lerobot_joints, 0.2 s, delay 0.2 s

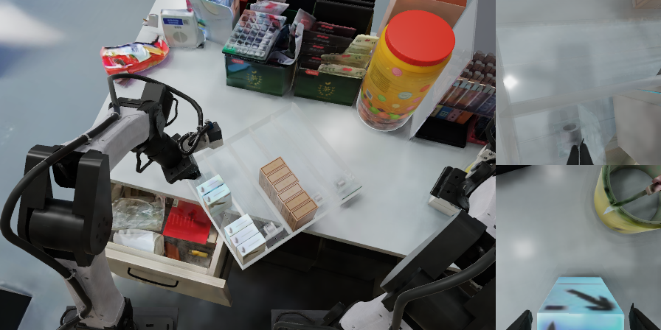R joints -46 98 64 -33 -6 -14, 280 -471 83, 35 -21 -91, -51 -86 0, 72. L joints -8 113 73 -52 28 53, 333 81 44, -7 -45 -89, -86 -42 28, 0. Camera -21 -42 860, 42 1 -91, 2 -100 0
{"right_j1.pos": -46.4, "right_j2.pos": 97.5, "right_j3.pos": 63.6, "right_j4.pos": -33.3, "right_j5.pos": -5.8, "right_j6.pos": -14.3, "right_grip.pos": 79, "left_j1.pos": -8.1, "left_j2.pos": 112.5, "left_j3.pos": 73.5, "left_j4.pos": -52.1, "left_j5.pos": 27.8, "left_j6.pos": 53.4, "left_grip.pos": 0}

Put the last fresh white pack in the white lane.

{"right_j1.pos": -46.3, "right_j2.pos": 97.1, "right_j3.pos": 63.7, "right_j4.pos": -33.3, "right_j5.pos": -5.7, "right_j6.pos": -14.2, "right_grip.pos": 46, "left_j1.pos": -8.0, "left_j2.pos": 115.5, "left_j3.pos": 72.7, "left_j4.pos": -51.2, "left_j5.pos": 22.8, "left_j6.pos": 54.3, "left_grip.pos": 0}
